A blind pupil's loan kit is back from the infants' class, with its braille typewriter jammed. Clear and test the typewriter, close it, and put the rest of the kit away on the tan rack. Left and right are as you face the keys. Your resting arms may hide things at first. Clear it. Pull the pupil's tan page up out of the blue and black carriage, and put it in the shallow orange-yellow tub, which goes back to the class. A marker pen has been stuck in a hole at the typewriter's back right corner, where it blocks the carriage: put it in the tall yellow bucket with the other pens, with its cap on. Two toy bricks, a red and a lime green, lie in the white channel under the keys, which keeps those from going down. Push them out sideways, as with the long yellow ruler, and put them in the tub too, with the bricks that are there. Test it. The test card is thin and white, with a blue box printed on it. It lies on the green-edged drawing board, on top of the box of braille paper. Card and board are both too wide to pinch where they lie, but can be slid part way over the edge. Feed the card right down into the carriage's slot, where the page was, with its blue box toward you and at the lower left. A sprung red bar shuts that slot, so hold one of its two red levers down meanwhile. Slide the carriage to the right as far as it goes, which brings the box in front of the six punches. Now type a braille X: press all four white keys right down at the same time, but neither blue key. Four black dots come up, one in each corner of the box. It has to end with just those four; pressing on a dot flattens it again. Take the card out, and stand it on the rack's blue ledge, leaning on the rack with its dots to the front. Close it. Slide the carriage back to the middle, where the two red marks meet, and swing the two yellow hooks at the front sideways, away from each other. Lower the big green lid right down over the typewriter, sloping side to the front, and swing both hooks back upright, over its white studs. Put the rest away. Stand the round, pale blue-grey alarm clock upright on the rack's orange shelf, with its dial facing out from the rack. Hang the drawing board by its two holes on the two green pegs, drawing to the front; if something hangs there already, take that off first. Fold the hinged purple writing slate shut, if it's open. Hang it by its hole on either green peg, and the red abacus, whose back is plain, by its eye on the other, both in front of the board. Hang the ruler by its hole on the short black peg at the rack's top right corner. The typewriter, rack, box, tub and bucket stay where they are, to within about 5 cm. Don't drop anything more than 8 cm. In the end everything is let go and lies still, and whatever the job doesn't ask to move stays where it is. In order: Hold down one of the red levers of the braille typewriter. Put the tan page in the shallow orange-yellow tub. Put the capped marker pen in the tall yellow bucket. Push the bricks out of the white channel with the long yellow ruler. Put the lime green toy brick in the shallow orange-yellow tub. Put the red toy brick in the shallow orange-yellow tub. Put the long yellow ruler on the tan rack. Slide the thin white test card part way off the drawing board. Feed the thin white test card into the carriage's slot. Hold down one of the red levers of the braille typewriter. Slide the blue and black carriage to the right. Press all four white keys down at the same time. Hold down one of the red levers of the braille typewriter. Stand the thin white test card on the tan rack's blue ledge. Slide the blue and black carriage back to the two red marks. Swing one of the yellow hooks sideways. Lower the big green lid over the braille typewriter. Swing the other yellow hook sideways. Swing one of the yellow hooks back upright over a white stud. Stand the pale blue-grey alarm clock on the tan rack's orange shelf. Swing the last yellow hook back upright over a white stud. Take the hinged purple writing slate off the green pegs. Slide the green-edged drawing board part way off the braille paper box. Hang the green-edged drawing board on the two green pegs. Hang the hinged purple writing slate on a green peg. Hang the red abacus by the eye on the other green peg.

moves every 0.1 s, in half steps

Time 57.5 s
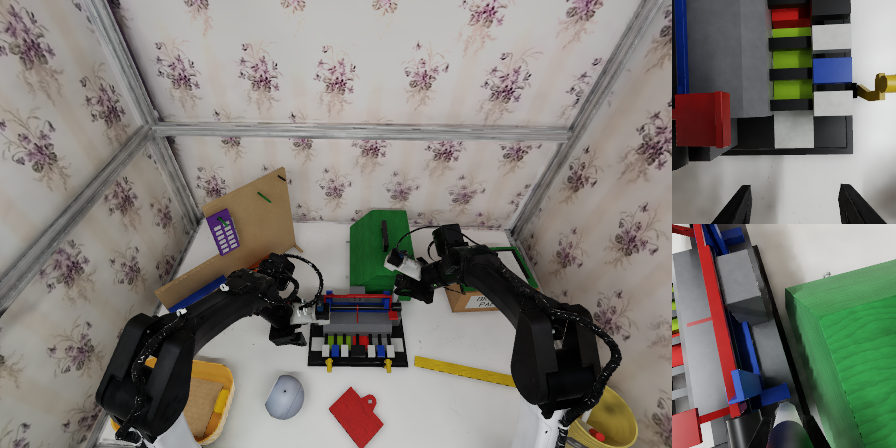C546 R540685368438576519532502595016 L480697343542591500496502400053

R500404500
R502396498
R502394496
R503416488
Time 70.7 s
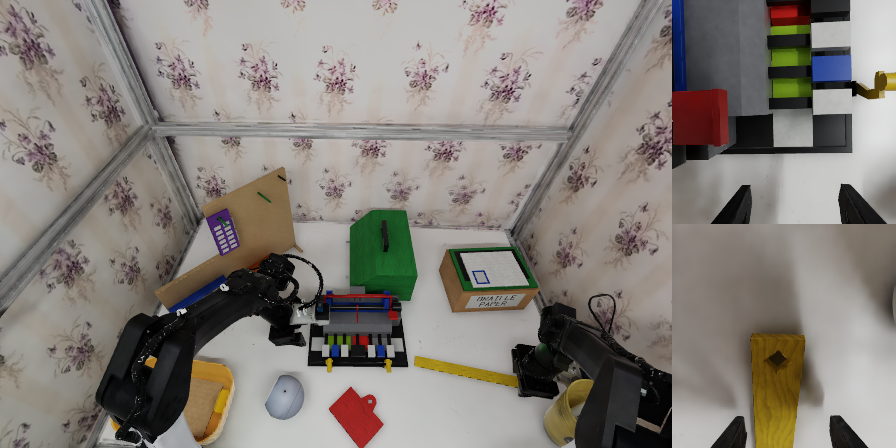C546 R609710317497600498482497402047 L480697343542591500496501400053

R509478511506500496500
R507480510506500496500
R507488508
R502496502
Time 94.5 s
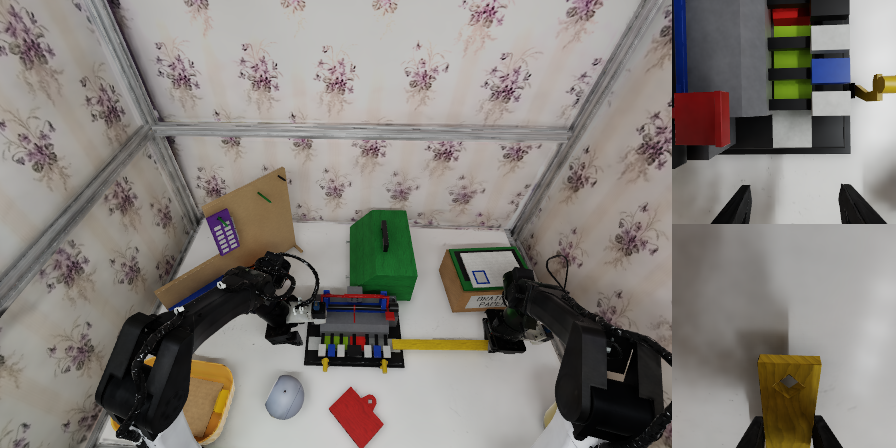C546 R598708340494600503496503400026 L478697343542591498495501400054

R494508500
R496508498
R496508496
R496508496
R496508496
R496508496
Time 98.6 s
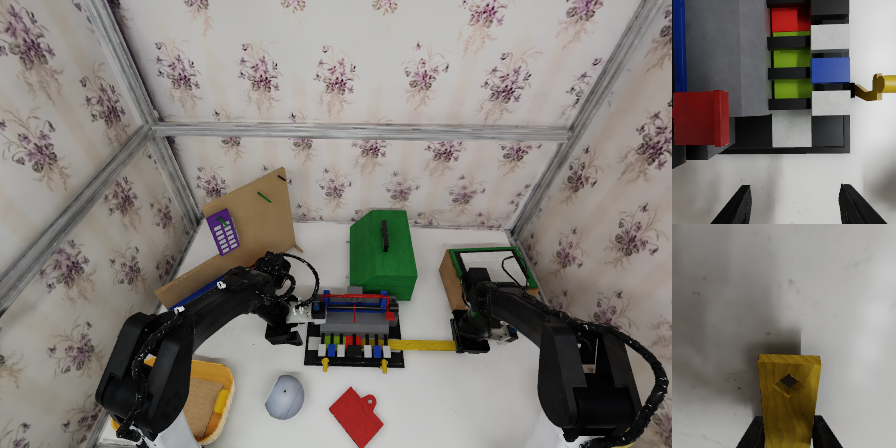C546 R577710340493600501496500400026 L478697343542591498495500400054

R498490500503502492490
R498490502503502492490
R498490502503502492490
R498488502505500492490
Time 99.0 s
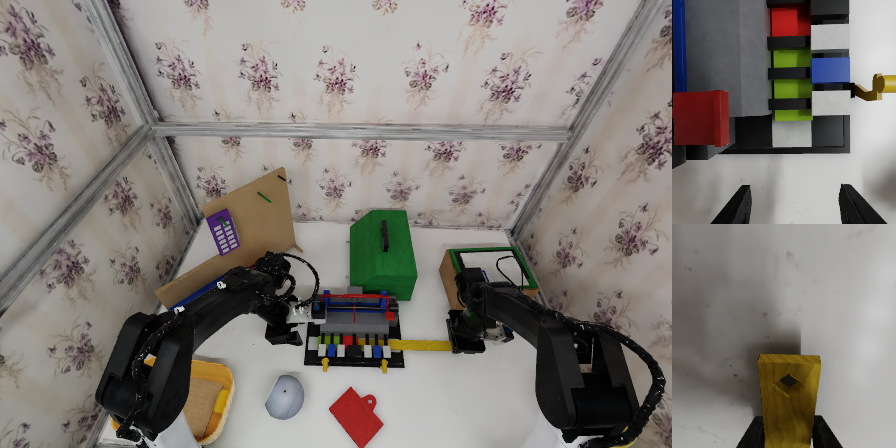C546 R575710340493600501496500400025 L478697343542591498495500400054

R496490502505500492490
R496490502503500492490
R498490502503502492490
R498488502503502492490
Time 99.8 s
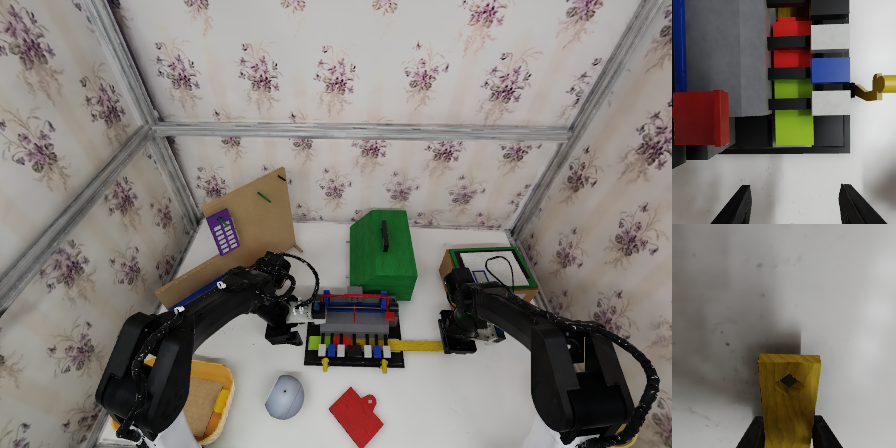C546 R570710340493600501496500400026 L478697343542591498495500400054

R498488506503502492490
R496488506505500492490
R497488508505500492490
R497488508505500492490
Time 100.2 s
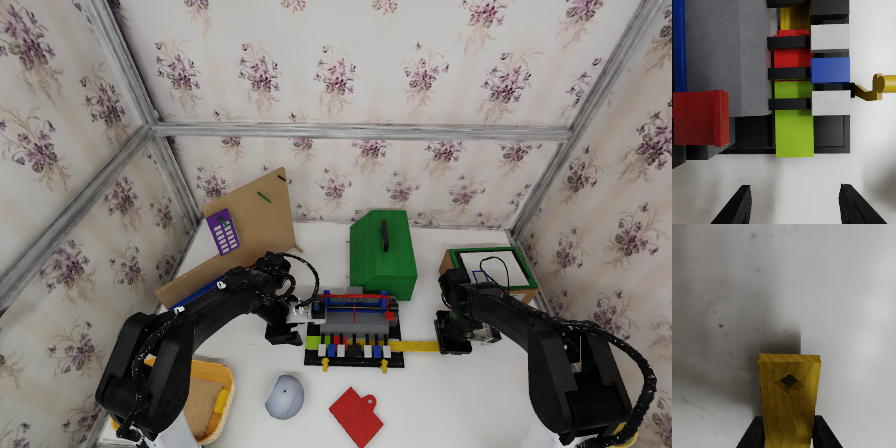C546 R567710340494600501496500400026 L478697343542591498495500400054

R497488508505502492490
R497488508505502492490
R497488510503502492490
R497488510503500492490
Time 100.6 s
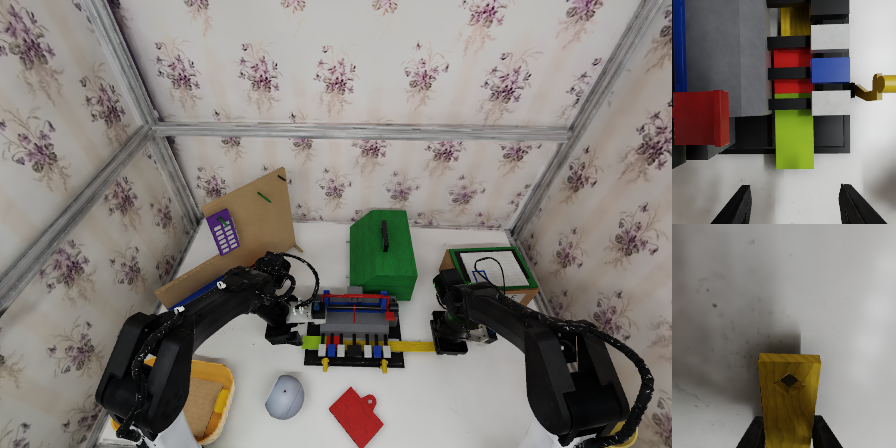C546 R565710340494600501496501400025 L478697343542591498495500400054

R495488510505500492490
R499490510504502494490
R505492510504502494490
R509492511504502494490
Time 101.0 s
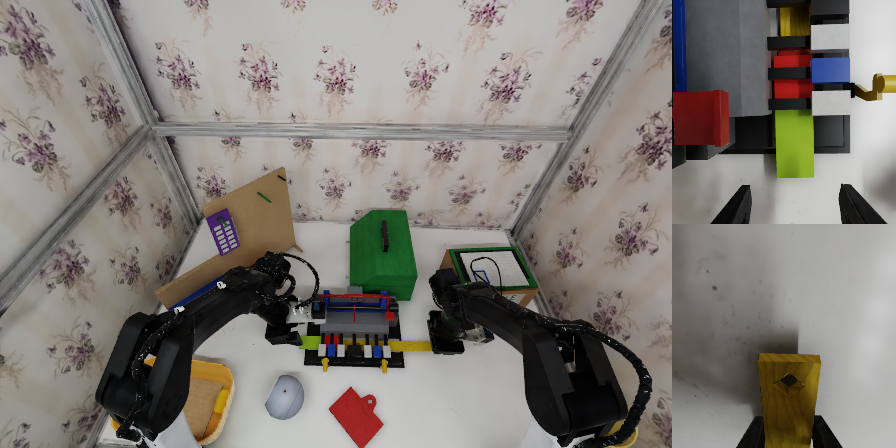C546 R563710340495600501496501400025 L478697343542591498495500400054

R511492511504500494490
R511492511504500494490
R511492511504500494490
R509492509504500494490
R508494505
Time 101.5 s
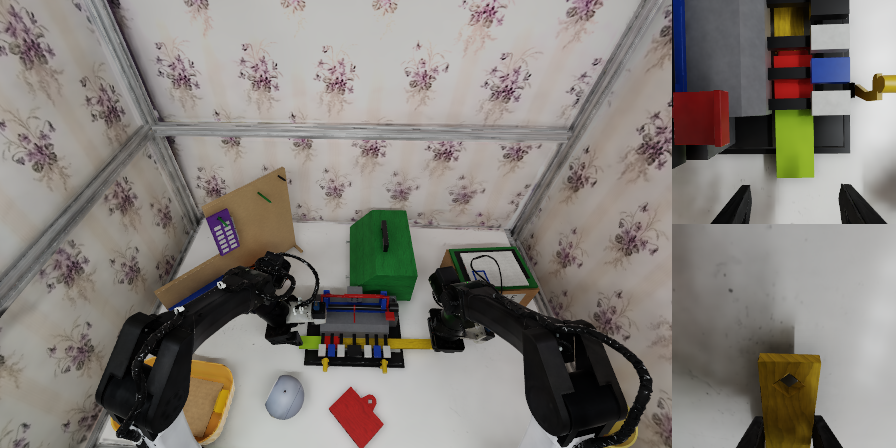C546 R564709341496600503496503400025 L478697343542591498495500400054

R506498502
R504498500
R504500498
R504500498
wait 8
L506520500
L510538499
L514556499
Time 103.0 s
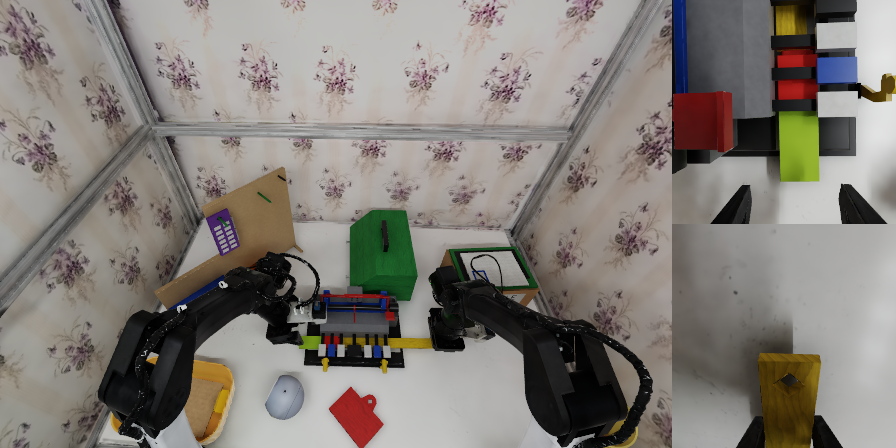C546 R564709341497600503496503400025 L478699344542591499495501400054

L516568495
L516562495502498500500
L518552497
L514532499
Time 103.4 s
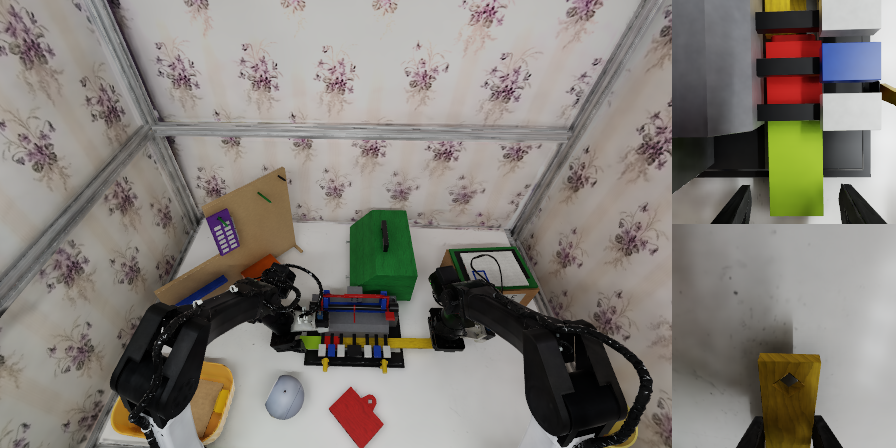C546 R564709341497600503496503400025 L480708343542591498496500400054

L510518501
L506510498
L504510494
L503510490
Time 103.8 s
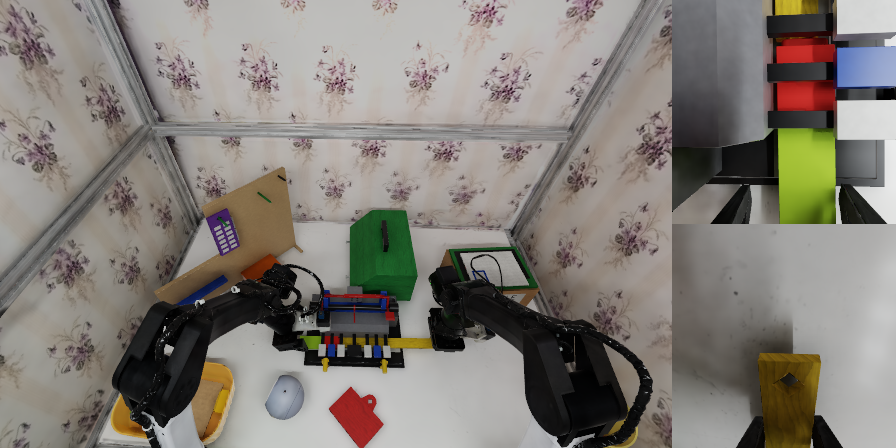C546 R564709341497600503496503400026 L480708344542591500496502400054

L503510490
L501508490
L502504496
hold
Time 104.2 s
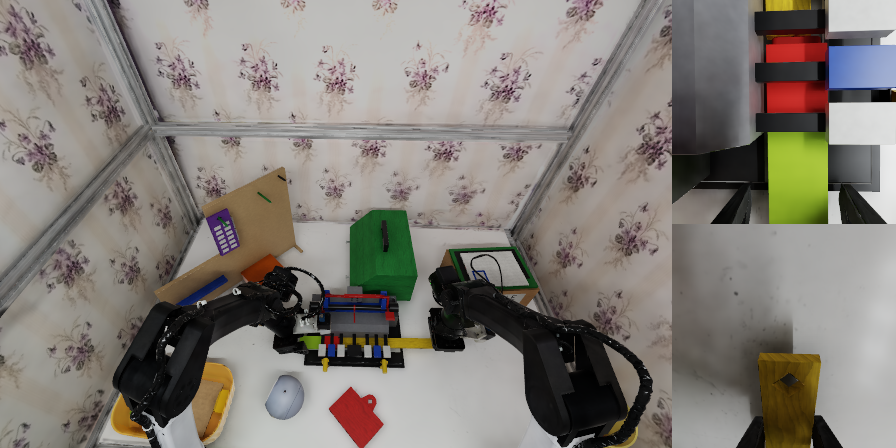C546 R564709341497600503496503400026 L481710343542591500496501400054

hold
hold
hold
hold
L500500498500500502460
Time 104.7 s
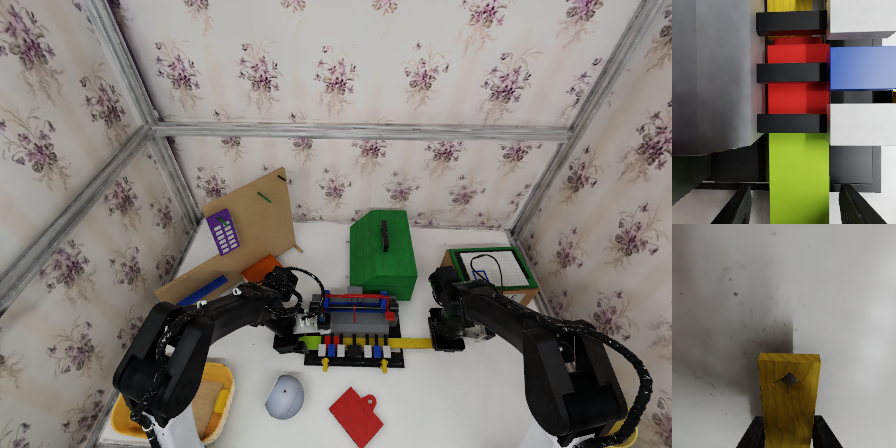C546 R564709341497600503496503400026 L481710343542591500496501400044

L500500498500500502460
L478494500500500500465
L456488501500500500470
L437462495498500500470
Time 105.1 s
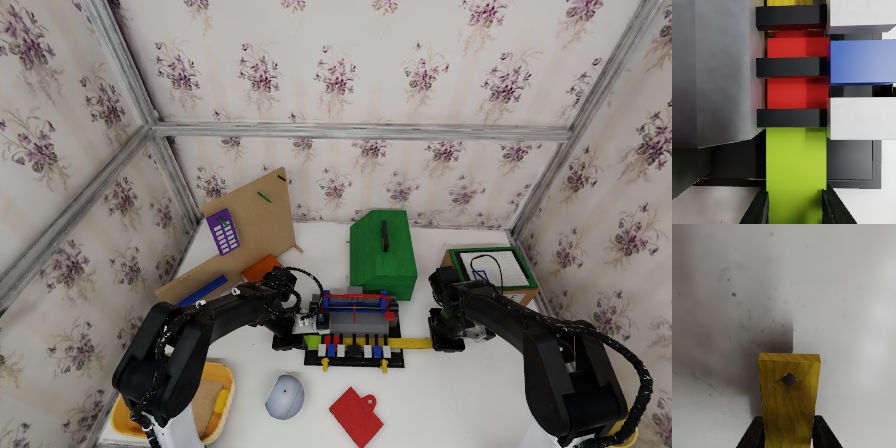C546 R564709341497600503496503400026 L479710343542591500497501400030

L421436492498500502470
L414406472498494502490
L411386461498488500490
L399386437494470504490
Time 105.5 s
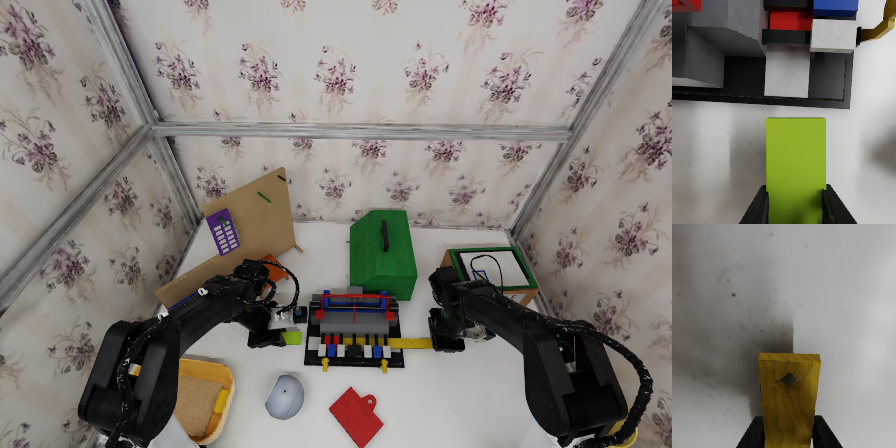C546 R564709341497600503496503400026 L467700341540591501503500400030

L387398416487454509490
L378422393479442516490
L371444379471434518490
L366472374467438520490
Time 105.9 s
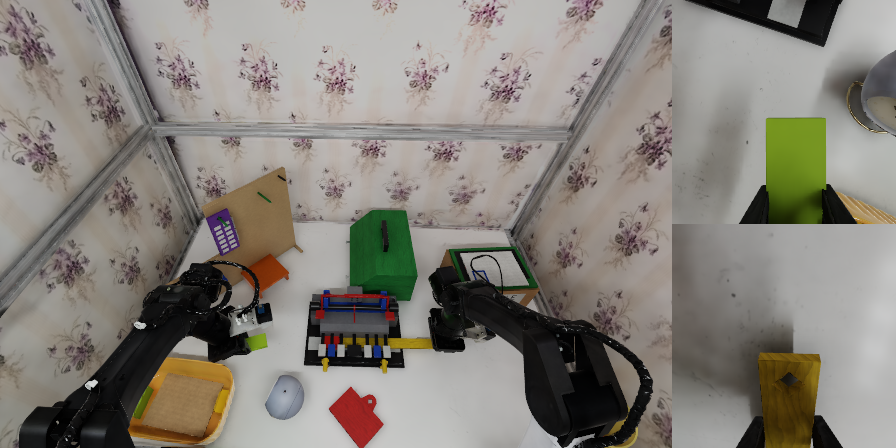C546 R564709341497600503496503400026 L446684329533594510534498406030

L364490372467444520490
L368506375478450524490
L375512381486456527490
L405526407494472527490
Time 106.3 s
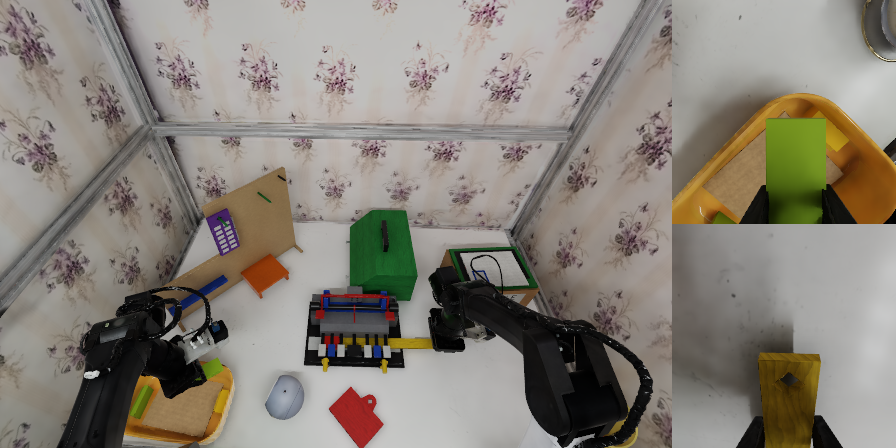C546 R564709341497600503496503400026 L424685313519598511563497422030

L431540435498484522490
L465560462497498514490
L481568485499502508490
L486570503502504506490
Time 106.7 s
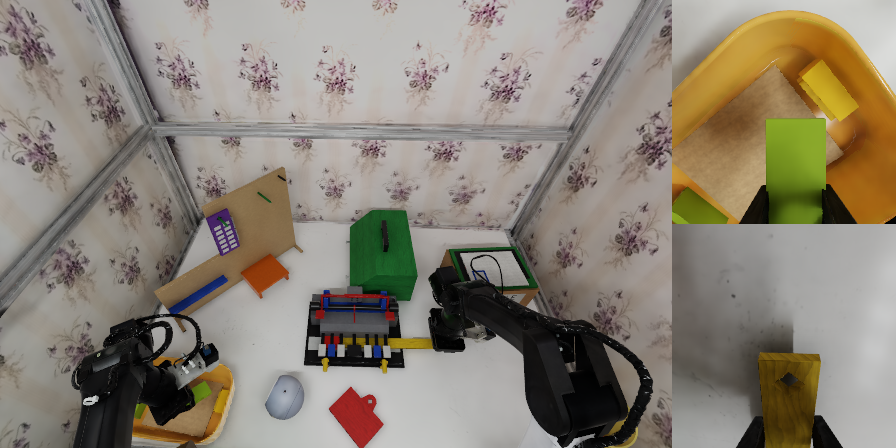C546 R564709341498600503496503400026 L419695304513599508567497426030

L487572511506504506490
L487562513506502506490
L485552513508502505490
L485526515508502505490
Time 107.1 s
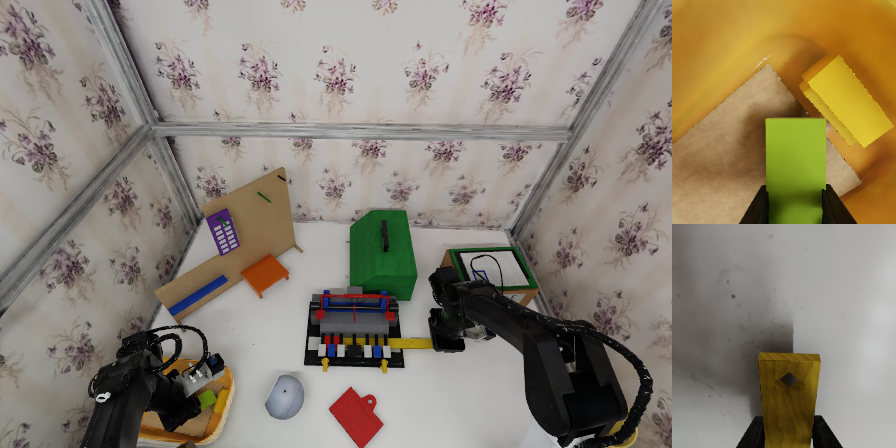C546 R564709341498600503496503400026 L419706304513599508566497425030

L487510513508502505490
L489498511506502504490
L492498505
L496498500
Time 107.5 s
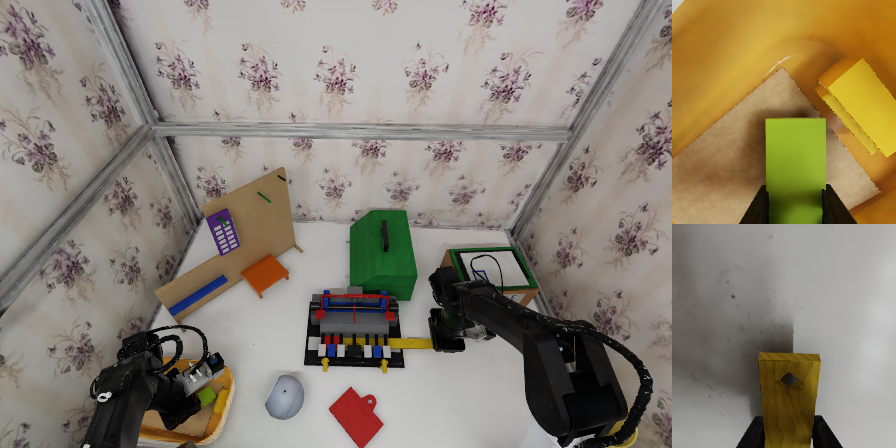C546 R564709341498600503496503400026 L418706306512599510566500425030

L496498498
L498498498
hold
hold
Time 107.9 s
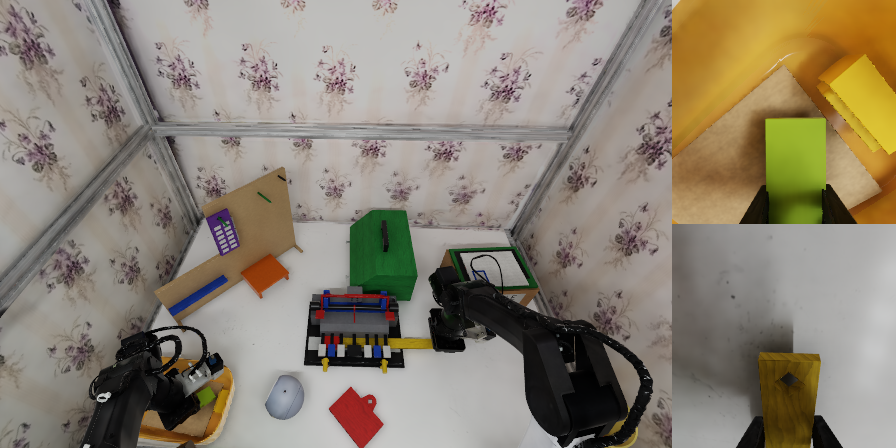C546 R565709341498600503496503400026 L418706306511599511566501425030

hold
R492500501 L500498500500500500516
R486500501 L498498500500498502516
R478500502 L498498500500498502515
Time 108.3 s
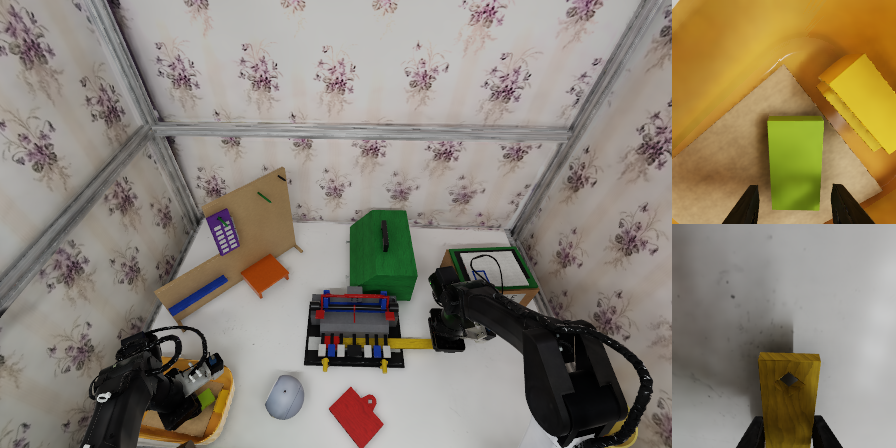C546 R564709341498600503496503400026 L418706306511599511566501425045

R474500502
R470500502
R470500504
R468500506502502502490 L502472500
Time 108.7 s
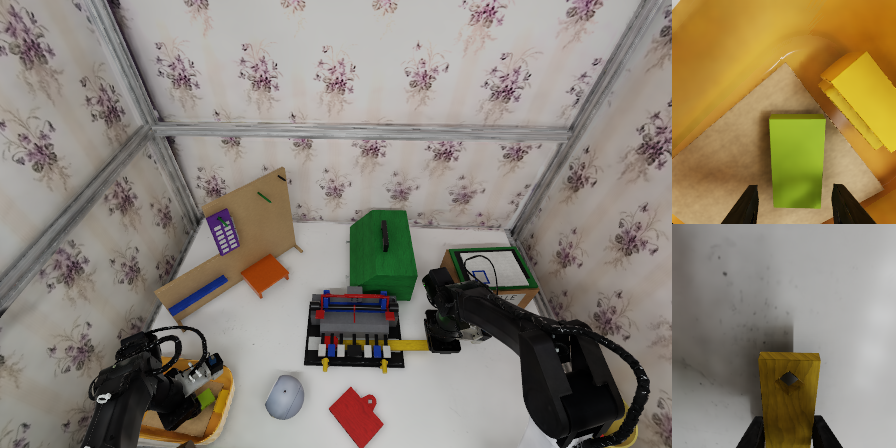C546 R562709340499600503497503400026 L417706306510599511566501425045

R467502509 L502444500
R467502509 L502408502
R465502511 L502388500
R465502511502502502490 L535404507497510492509
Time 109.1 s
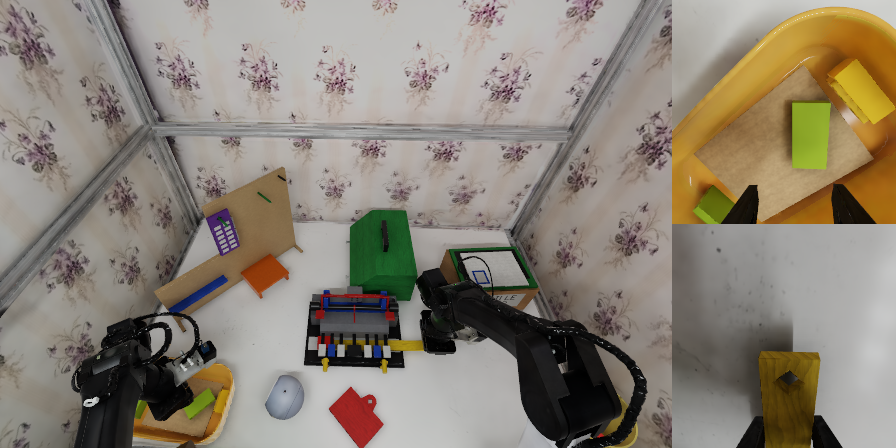C546 R559709340501600504496504400025 L416692309508599515566506425047

R463504511 L563426517497520484509
R461504511 L605462540494532476505
R461506509 L629482563496536470500
R463508509498502506490 L642496580497534466500
